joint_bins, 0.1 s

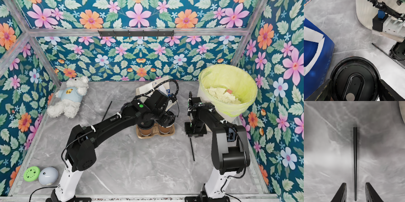R joints 4 101 70 -58 -1 4, 314 -282 52, 0 0 -100, 1 -100 0, 29. L joints -50 124 116 -41 1 0, 372 -138 164, 41 -50 -77, -77 -64 1, 70. Camera -113 -57 895, 62 -1 -78, -1 -100 0

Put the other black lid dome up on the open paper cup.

128 128 128 128 128 128 84 128 128 128 128 128 128 188
